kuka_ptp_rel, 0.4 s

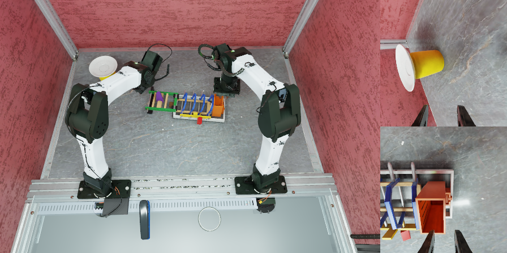R joints 21 106 92 -71 2 28, 346 -178 130, 8 -1 -100, -13 -99 0, 25. L joints -27 111 85 -43 -44 19, 438 215 134, 53 51 -68, -38 -57 -73, 33. Camera -195 -17 917, 46 -2 -89, -3 -100 0

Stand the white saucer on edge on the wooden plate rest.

R: GRIP(25.6)
L: PTP_REL {A1 3.47, A2 -0.73, A3 -6.80, A4 12.76, A5 -3.99, A6 12.15}
L: GRIP(34.2)
